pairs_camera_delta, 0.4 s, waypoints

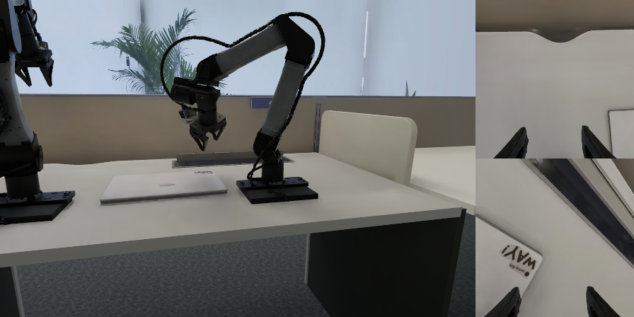R -93 -53 924, -2 71 70, 60 -55 58, 63. L -595 -228 844, -10 76 64, 98 -5 21, 52. Camera 252, 0 -98 -20

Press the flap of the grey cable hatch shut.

R: position x=+10 y=-27 z=+120 rotation rx=-9.1 ry=+18.6 rz=+21.9 grip=-1 | L: position x=+0 y=+0 z=+0 rotation rx=-0.1 ry=+0.0 rz=+0.0
